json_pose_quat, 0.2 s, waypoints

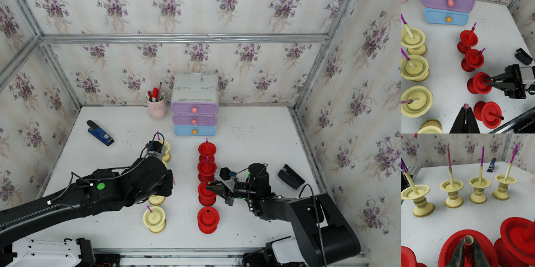R 235 -97 103, 26 93 -25, 96 -27 -1, 11. L 203 34 237, 62 -41 -67, -25 -91 32, 4. Camera -139 -54 861, 63 -1 -77, -1 -100 1
{"right": {"position": [0.235, -0.097, 0.103], "rotation": [0.373, -0.630, -0.478, -0.486], "gripper": 0.011}, "left": {"position": [0.203, 0.034, 0.237], "rotation": [0.200, 0.912, -0.061, 0.353], "gripper": 0.004}}

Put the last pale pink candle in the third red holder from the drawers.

{"right": {"gripper": 0.005}, "left": {"position": [0.193, -0.004, 0.243], "rotation": [0.219, 0.860, -0.149, 0.437], "gripper": 0.000}}
